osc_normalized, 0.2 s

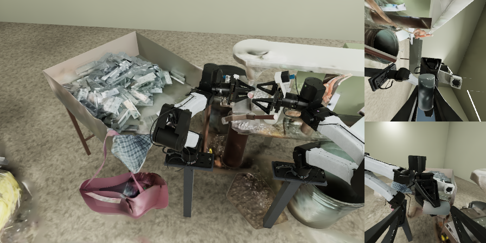R 147 -11 287, 23 97 -3, 97 -23 -2, 94. L 169 11 274, 5 -100 -3, 10 -3 99, 27. Camera -635 168 909, 68 10 -72, 15 -99 0

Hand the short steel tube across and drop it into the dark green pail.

[0.006, 0.020, -0.001, -0.004, 0.003, 0.001, -1.00, -0.008, -0.025, 0.000, -0.001, 0.003, -0.002, 1.00]
